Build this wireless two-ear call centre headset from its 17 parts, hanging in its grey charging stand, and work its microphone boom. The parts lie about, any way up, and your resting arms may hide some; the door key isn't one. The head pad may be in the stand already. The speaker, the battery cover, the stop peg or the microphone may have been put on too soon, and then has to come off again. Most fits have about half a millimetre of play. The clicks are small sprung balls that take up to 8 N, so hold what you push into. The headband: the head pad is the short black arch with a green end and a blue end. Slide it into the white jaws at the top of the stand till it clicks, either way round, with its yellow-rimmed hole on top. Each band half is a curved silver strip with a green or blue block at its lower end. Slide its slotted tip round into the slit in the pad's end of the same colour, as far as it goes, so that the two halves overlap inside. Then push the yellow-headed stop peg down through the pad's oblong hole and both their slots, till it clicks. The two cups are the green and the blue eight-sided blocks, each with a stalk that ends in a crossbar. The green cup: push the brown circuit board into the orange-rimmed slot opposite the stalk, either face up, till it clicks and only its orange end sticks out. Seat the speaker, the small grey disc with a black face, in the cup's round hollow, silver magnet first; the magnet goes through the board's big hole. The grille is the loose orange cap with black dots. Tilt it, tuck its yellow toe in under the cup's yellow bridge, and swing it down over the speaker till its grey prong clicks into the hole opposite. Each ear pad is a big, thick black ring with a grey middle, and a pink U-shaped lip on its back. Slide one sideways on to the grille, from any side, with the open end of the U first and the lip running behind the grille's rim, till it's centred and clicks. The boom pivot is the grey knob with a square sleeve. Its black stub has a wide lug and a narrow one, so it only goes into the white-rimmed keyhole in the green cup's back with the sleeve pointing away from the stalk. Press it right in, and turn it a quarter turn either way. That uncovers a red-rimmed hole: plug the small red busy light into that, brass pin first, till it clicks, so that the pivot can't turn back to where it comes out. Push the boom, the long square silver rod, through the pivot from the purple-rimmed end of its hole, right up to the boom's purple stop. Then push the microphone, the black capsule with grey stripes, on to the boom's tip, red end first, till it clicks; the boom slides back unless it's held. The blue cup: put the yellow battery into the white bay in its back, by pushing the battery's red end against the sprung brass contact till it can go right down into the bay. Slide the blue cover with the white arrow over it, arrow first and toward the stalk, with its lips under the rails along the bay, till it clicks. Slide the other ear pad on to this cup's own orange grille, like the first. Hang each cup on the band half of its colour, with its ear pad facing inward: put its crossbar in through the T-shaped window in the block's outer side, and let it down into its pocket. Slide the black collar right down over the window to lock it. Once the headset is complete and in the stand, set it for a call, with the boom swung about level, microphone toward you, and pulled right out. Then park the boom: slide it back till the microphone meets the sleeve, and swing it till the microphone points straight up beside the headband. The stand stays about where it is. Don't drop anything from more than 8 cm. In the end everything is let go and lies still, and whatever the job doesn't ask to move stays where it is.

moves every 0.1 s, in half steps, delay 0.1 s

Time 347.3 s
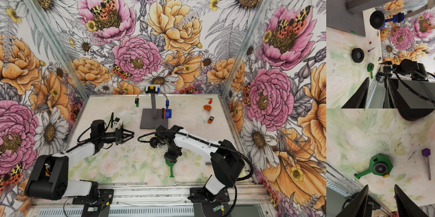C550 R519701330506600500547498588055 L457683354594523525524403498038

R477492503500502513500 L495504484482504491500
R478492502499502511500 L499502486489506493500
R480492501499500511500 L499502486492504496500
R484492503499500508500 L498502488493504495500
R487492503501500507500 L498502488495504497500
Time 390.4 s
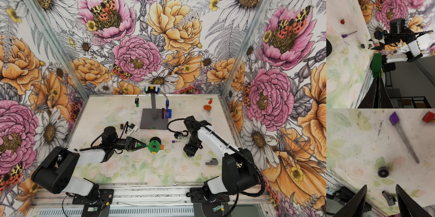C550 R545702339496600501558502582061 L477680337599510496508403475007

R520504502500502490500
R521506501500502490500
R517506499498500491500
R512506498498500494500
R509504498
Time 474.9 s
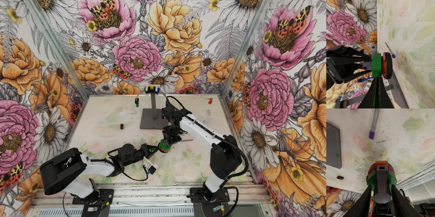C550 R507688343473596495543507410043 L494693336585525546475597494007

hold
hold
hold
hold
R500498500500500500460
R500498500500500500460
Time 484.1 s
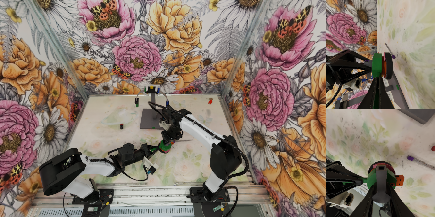C550 R510689344472596495586527543046 L495693336585525545475597494007

R492488499499500506500 L483542501489494514493
R512468498497510497500 L456558481477492526493
R533448496494518489500 L431576463466490540493
R540444521501544479500 L405550446464488542493
R540452543508566468500 L386532433465488539493
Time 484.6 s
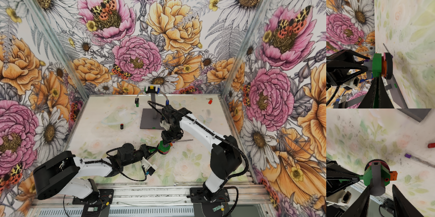C550 R510685342473596493587528540047 L492690333585530545471595492007

R557488570518590452500 L380516428466488535493
R587526602526608433500 L383504425469488528493
R623562632536624414500 L401496431474492521493
R661580661548638397500 L420476439480494514493
R698592687565654383491 L446456449488500502493
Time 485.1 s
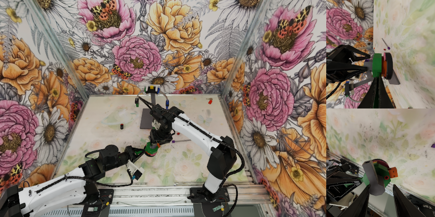C550 R493677334462592488589540520049 L474680325578539549465592483007

R725608714577676366491 L459440453495504494493
R747628738591702355492 L476446460497506490493
R764646760606730345495 L484448464500508487493
R776662778620752343500 L490450469501508486493
R776664778619752342500 L492452468501508486493
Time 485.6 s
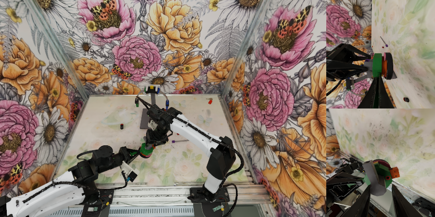C550 R488675332456589485587546519044 L471678323576541550463591481007

R776664778619752342506 L492452468501508486493
R778664777619752342500 L492452468501508486493
R778664777619752342500 L492452468501510486493
R778664777619752342500 L492452468501510486493
R778664777619752342500 L492452468501510486493
R778664777619752342500 L492452468501510486493
R778664777619752342500 L492452468501510486493
R778664777619752342500 L492452468501510486493
R778664777619752342500 L492452468501510486493
R778664777619752342500 L492452468501510486493
R778664777619752342500 L492452468501510486493
R778664777619752342500 L492452468501510486493
R500500500500500500500 L500500500500500500493
hold
R508504509 L501498502
R511506514502506493500
R513506513502506493500
R513506513502506493500 L499496498
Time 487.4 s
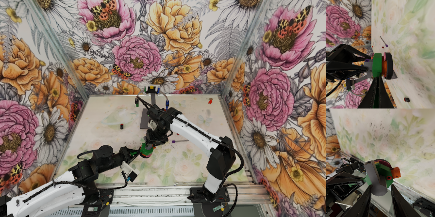C550 R488675332456589485587546519041 L471678324576541550463591482007

R513506513502506493500 L499496498
R511506514502506493500 L499496498
R495490497498500504500 L490518503494494505493
R478474479494492515500 L481540508490488513493
R482478484496494514517 L482534507490490510493
R486482489498496510517 L487528503492492509493
R491486492498498507510 L490524500493494508493
R493490495497500505500 L493518501494496505493
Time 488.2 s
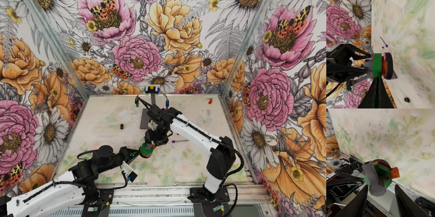C550 R489675333457589486588544519057 L471678324576541550463591482007

R508476488494498502500 L493514501495496504493
R519466485489498499500 L496512501495496504493
R521458481489496499500 L496512501495496504493
R517456489493498501500 L493516503497494505493
R513466494493498501500 L487528503493492508493
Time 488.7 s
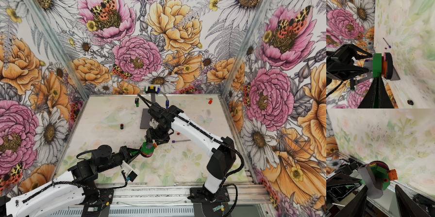C550 R491671333459590487588543518058 L473674323579536549467593485007

R512470498494500502500 L484536503492492512493
R511474504 L483540504490492513493
R509476508497502503500 L483546504489492514493
R509478511 L483550501488492517493
R509478514501502502500 L484552500488492517493
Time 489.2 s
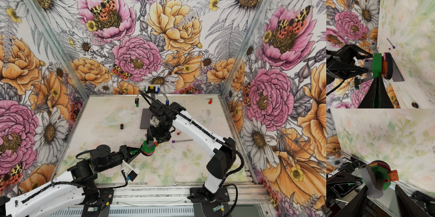C550 R492667333458590486588544518058 L473671323581532549470595488007

R509480514 L482552499488492517493
R506484511 L481552502488492517493
R505488509 L481554502488492517493
R503492507 L481554502487492519493
R502492506 L482554499487492519493
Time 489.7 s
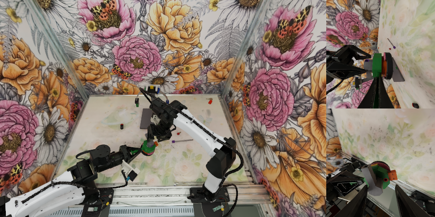C550 R493666334458590487588544518058 L474671323581532549470595488007

R502492506 L482554499487492519493
R504492505 L483554501487492519493
R496494498 L484546503489492514493
R481494487496494508500 L490532503492494509493
R479494486496494508500 L496520501495498504493
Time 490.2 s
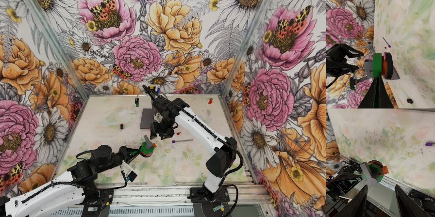C550 R496666337460591490590541515058 L471676323577540550464592482007

R480494488496496508500 L497514500
R484496490497496505500 L500506500
R491496495
R496498498 L503496500
L503494500
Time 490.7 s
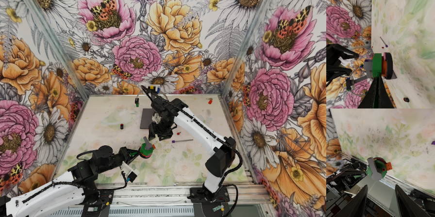C550 R494665336458590487589543517058 L471678323576541550463591481007

L503494500
L503494500
L503494500
L503494500
L503494500
L503496500
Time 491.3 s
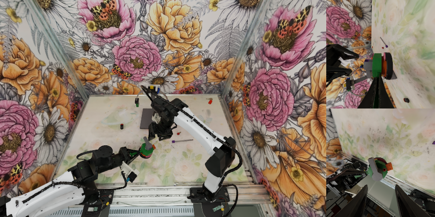C550 R494665336458590487588544517058 L471677323577541549463591482007

L500496500
hold
hold
hold
R528520529505528478482
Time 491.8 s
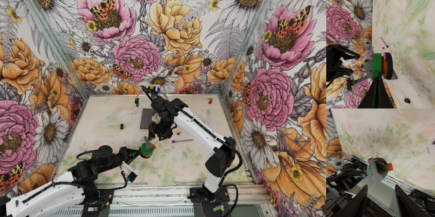C550 R494665336458590487588544517058 L471677323577540549464591482007

R557538557512556457482
R574554579517576442490
R583566587521584437500
R584574591525588436500
R586576590532590438500
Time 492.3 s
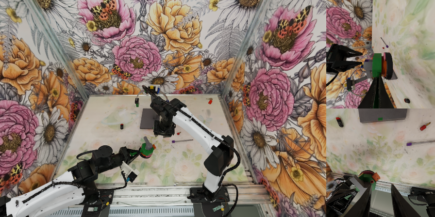C550 R503674346488599508597513480041 L471677323577541549464591482007

R586572593540588442500
R584568594550586444500
R582564595558582448500
R582562595565580450500
R581564591569572452500
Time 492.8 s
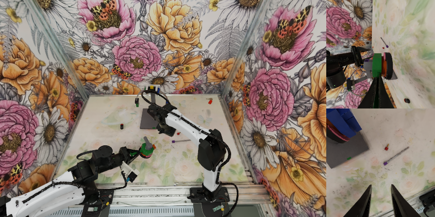C550 R513687359525593527581496441041 L471677323577541549464591482007

R582564588573566454500
R571564571563552460500
R563560559554540464500
R550550537535524474500
R542546517519514479500
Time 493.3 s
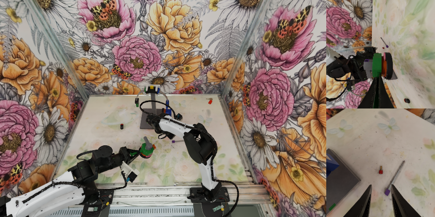C550 R522704369553574540561500420041 L471677323577541549464591482007

R534524511510508484500
R529510510508506488500
R525502508507504489500
R525502505506504488500
R525500503503504487500
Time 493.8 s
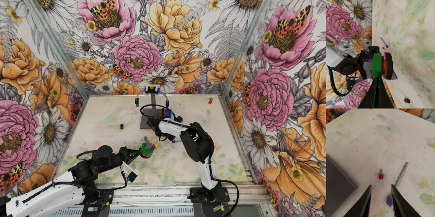C550 R523707370555572542559502419041 L471677323577541549464591482007

R525500503503504487500
R524502501501504489500
R517504499501502492500
R510502497
R503500497
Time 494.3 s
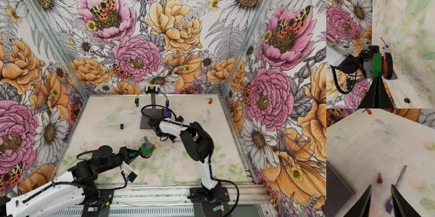C550 R526707370559569542558500418041 L471677323577541549464591482007

hold
hold
hold
R492520506498500504489
R486536514499500508489
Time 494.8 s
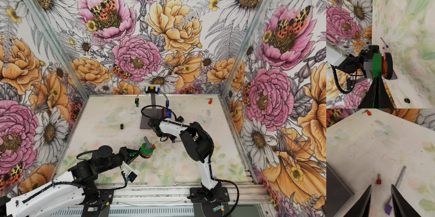C550 R526707370560568542558500418036 L471677323577541549464591482007

R482546519500500513494
R481536518502500512500
R487532513502498512500
R492532509499498508500
R496534508496498508500
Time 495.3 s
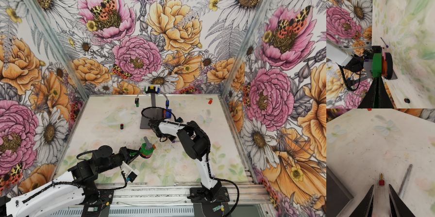C550 R525714372559569543557502418031 L471677323577541549464591482007

R496532508495498507500
R495526507495498507500
R496524501495498507500
R497522500497498505500
R500524497494498505500
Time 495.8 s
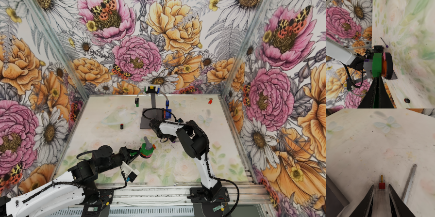C550 R526717373559569542557501418031 L471677323577541549464591482007

R502524499494498505500
R498518501495498504500
R496516501495498504500
R491512502497498505500
R491510502497498505500
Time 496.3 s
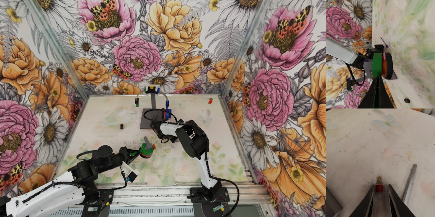C550 R528719372560569541556499417031 L471677323577541549464591482007

R491508502498498507500
R491508502498498507500
R491506502497498505500
R496506501
hold
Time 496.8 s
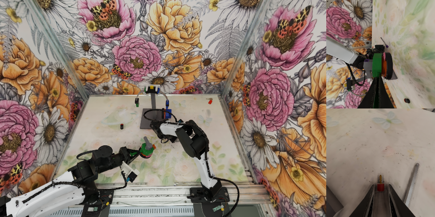C550 R527720373558571540557500418031 L471677323577541549464591482007

hold
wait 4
R500500500
hold
hold
R500500500502500499469
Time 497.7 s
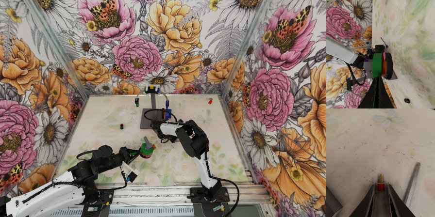C550 R527720373558571540557500418031 L471677323577541549464591482007

R500500500502500499469
R500500500502500499488
R500500500500500500488
R500500500500500500488
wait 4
R504482479487502500490 L526466497507518484493
R509464457474502500490 L551432493514538466493
R494434438460508520490 L558422502517544461493
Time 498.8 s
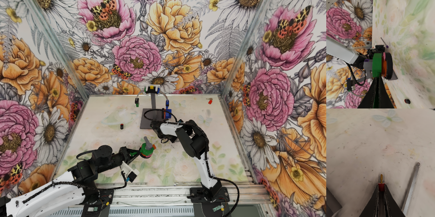C550 R527720370559573534557493418013 L473674324582535545468594485007

R475406428452512542490 L558424507518542462493
R455378426449518564490 L546442509516534472493
R449370418446522580490 L536450509512526477493
R448376411443520585490 L524458504510518484493
R446382405440518587490 L514458499510512487493
